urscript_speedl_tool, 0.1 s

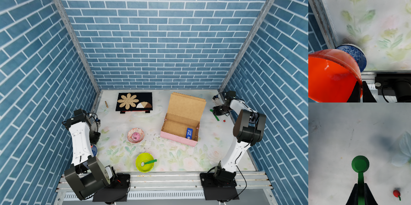R 475 815 580, -10 93 35, 97 2 24, 11. L -349 726 299, -15 99 0, 98 15 -13, 5. Camera 889, 1 77 64, 100 -1 0

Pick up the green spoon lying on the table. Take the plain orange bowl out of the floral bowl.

speedl(in_tool([-0.085, -0.065, -0.100, 0.00, 0.00, 0.00]), a=5) # right
rq_move(255) # right
speedl(in_tool([0.121, -0.004, 0.015, 0.00, 0.10, 0.39]), a=5) # left
rq_move(255) # left
